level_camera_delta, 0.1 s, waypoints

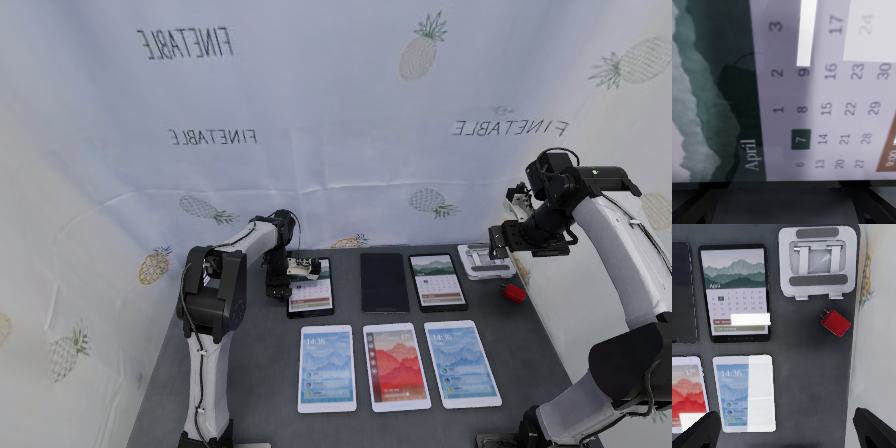R 367 564 415, 0 98 22, 100 0 3, 91. L -179 798 489, -1 100 0, 7 0 -100, 92. Camera 812, -2 74 67, 100 3 0

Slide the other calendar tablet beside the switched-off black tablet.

R500500500501500500501 L520500503500495500501
